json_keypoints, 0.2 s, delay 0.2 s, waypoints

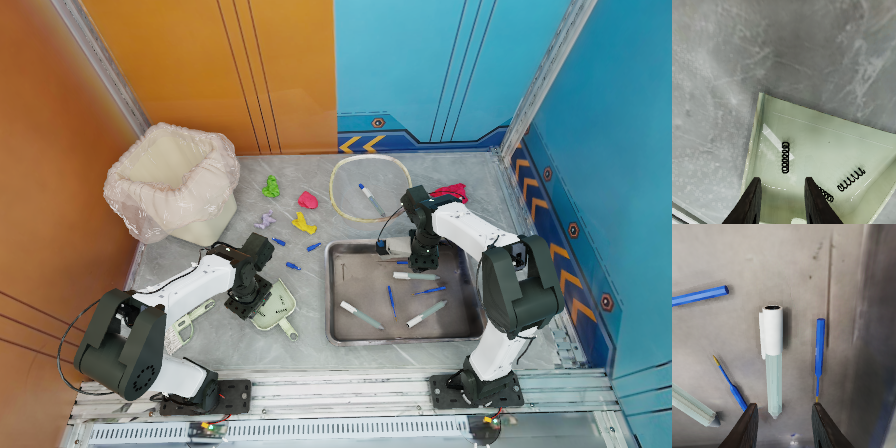R 300 -210 66, 1 0 -100, 100 -10 1, 37. L 201 208 44, -1 1 -100, 82 -57 -1, 30. Camera -120 -8 912, 55 1 -84, -2 -100 -2
{"right": {"points": [299.0, -210.2, 185.5, 271.8, -207.5, 65.2, 328.5, -212.9, 65.8]}, "left": {"points": [201.6, 207.1, 163.8, 221.3, 193.3, 43.6, 179.9, 222.1, 44.1]}}

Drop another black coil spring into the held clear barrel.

{"right": {"points": [293.1, -211.4, 185.6, 262.8, -209.4, 66.0, 320.0, -215.3, 65.3]}, "left": {"points": [201.6, 207.5, 164.0, 221.4, 192.9, 43.9, 180.1, 221.8, 44.2]}}
